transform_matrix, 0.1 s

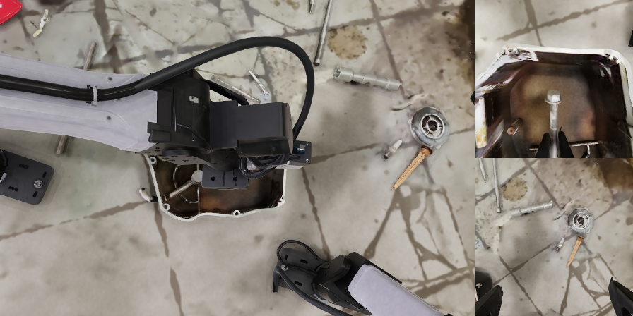R 274 -359 311, 45 -1 -89, -1 -100 0, 92. L 131 -77 117, 10 -42 -90, -96 -27 2, 6. Camera 2 0 698, 23 -11 -97, 31 -93 18
right matrix: 0.893 -0.009 0.450 0.274 -0.008 -1.000 -0.005 -0.359 0.450 0.001 -0.893 0.311; gripper: 0.092
left matrix: 0.251 -0.963 0.096 0.131 -0.867 -0.268 -0.421 -0.077 0.431 0.022 -0.902 0.117; gripper: 0.006

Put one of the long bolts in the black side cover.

right matrix: 0.893 -0.008 0.451 0.274 -0.007 -1.000 -0.005 -0.359 0.451 0.001 -0.893 0.311
left matrix: 0.287 -0.948 0.136 0.128 -0.846 -0.318 -0.429 -0.078 0.450 0.008 -0.893 0.098; gripper: 0.000
